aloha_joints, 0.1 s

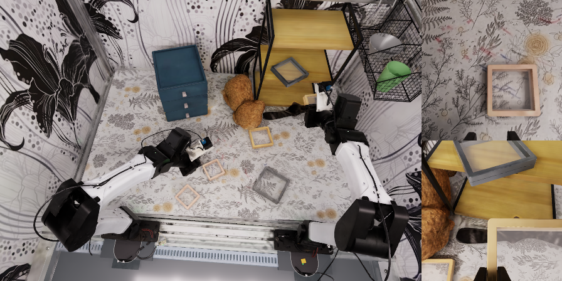R joints -6 80 61 -15 -16 -9, 425 -303 219, 82 18 -55, 21 -98 -2, 7. L joints -36 77 43 -23 16 19, 247 82 96, 29 -52 -81, -87 -50 0, 27. Camera -87 18 922, 45 3 -89, 6 -100 0
[-0.622, 1.336, 0.756, -0.399, 0.277, 0.335, 0.30, -0.104, 1.400, 1.058, -0.258, -0.275, -0.150, 0.08]

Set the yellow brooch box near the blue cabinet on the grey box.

[-0.622, 1.336, 0.757, -0.399, 0.277, 0.335, 0.30, -0.106, 1.381, 1.064, -0.242, -0.285, -0.155, 0.00]
